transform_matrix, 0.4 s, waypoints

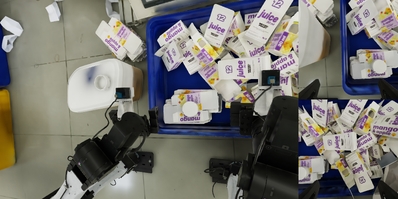R 275 -272 303, 47 -3 -88, -1 -100 3, 95. L 249 58 270, 45 0 -89, 1 -100 0, 95. Camera 301 -201 854, -3 37 -93, -1 -93 -37
right matrix: 0.881 -0.013 0.474 0.275 0.001 -1.000 -0.030 -0.272 0.474 0.027 -0.880 0.303; gripper: 0.095
left matrix: 0.892 0.006 0.453 0.249 0.007 -1.000 0.000 0.058 0.453 0.004 -0.892 0.270; gripper: 0.095

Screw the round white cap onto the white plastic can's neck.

left matrix: 0.850 0.174 0.497 0.244 0.146 -0.985 0.095 -0.065 0.506 -0.008 -0.863 0.152
